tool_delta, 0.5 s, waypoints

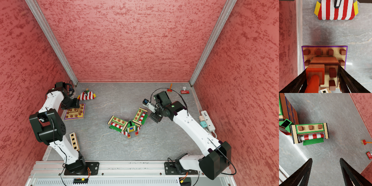R 103 699 407, -26 87 42, 53 -24 81, 68. L -477 784 499, -6 97 22, 99 3 14, 63. Camera 893, 1 77 63, 100 -1 0

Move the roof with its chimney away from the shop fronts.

R500500500500500500501 L513497529496502505487
